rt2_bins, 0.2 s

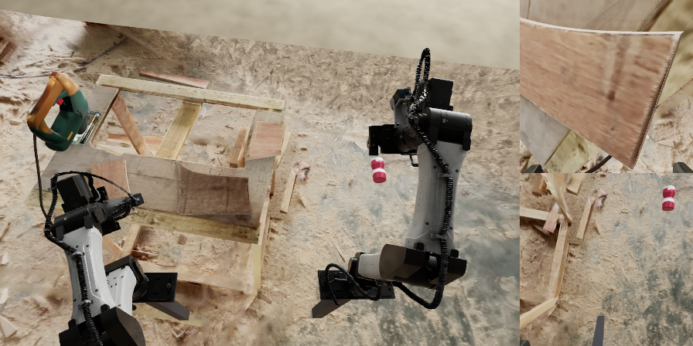R 276 -356 995, 48 -1 -88, -1 -100 1, 94. L 188 398 811, 49 23 -84, -78 -31 -54, 75. Camera -177 -20 1640, 50 -2 -87, -2 -100 1

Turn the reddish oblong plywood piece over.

0 128 128 128 128 128 128 0 142 132 129 115 130 154 50
